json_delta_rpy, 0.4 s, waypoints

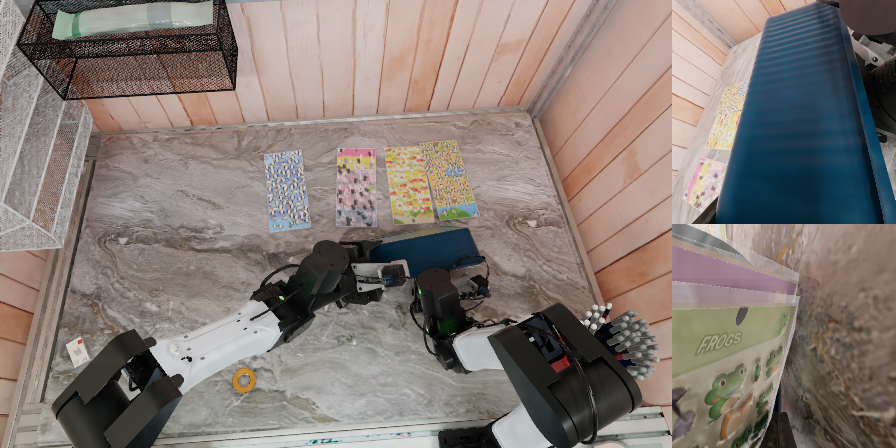R 349 -227 18, 83 -2 -56, -56 0 -83, 0. L 327 -126 130, 46 -76 -47, -83 -18 -53, 64. Camera 55 -32 861, 43 -2 -90, -7 -100 -1

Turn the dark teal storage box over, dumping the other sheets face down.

{"right": {"position": {"x": -53.5, "y": -9.3, "z": -3.8}, "rotation": {"roll": 0.6, "pitch": 7.1, "yaw": 7.0}}, "left": {"position": {"x": -0.1, "y": 1.9, "z": -6.2}, "rotation": {"roll": 1.7, "pitch": -5.2, "yaw": 2.8}, "grip": 0.32}}
